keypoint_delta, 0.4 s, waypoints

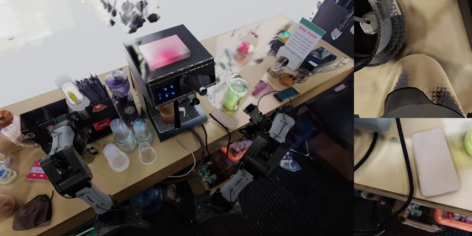R 339 811 474, -48 75 47, 73 4 68, 92. L -492 877 358, -17 98 -2, -10 1 100, 91. Camera 959, -1 84 54, 100 1 0

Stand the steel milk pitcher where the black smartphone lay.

R500484489499500509509492511 L500504501502499508498502499
